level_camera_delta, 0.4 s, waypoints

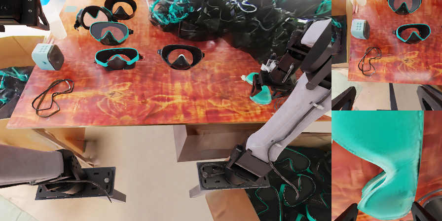R 392 521 386, -2 100 -3, 99 1 -14, 76. L -305 236 350, -4 88 48, 100 0 8, 92. Camera 555, 3 86 51, 100 -3 0

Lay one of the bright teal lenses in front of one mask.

R502481505503500498489
